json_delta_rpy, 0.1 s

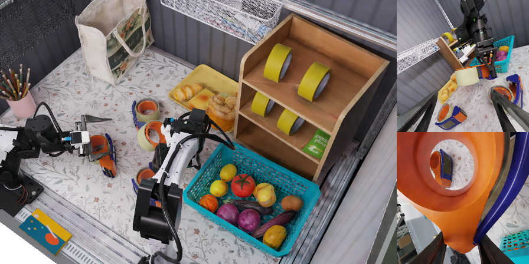R 253 -125 156, -11 54 -83, 68 -57 -46, 46. L 213 30 222, 64 -77 2, -64 -55 -54, 90. Camera -249 -593 1248, 49 33 -81, 55 -83 -1

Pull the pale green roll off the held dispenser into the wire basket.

{"right": {"position": {"x": -5.8, "y": 1.0, "z": 2.6}, "rotation": {"roll": 1.8, "pitch": 0.0, "yaw": 0.7}, "grip": 0.02}}
